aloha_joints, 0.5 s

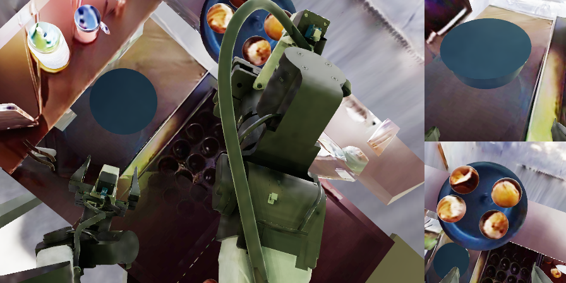R joints 1 108 91 -36 3 3, 502 -232 439, 62 -4 -79, -6 -100 1, 58. L joints -63 168 71 45 -54 -45, 311 -77 60, 89 5 -45, 5 -100 -1, 92. Camera 362 -105 962, 7 -17 -98, 31 -93 19
[-1.101, 2.940, 1.239, 0.788, -0.951, -0.790, 1.00, 0.010, 1.884, 1.589, -0.621, 0.053, 0.050, 0.64]

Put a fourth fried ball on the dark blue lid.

[-1.101, 2.940, 1.239, 0.788, -0.951, -0.790, 1.00, 0.010, 1.860, 1.589, -0.629, 0.053, 0.050, 0.64]
